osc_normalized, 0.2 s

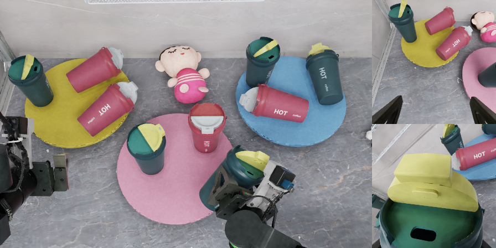R 273 -88 187, 94 14 -30, -6 -81 -59, 78. L 295 299 225, 77 -1 -64, 0 -100 0, 93. Camera -4 -6 866, 51 3 -86, 1 -100 -2

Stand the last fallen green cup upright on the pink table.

[-0.007, 0.082, 0.013, -0.201, -0.092, -0.022, -0.15, 0.000, 0.000, 0.000, 0.000, 0.000, 0.000, -1.00]
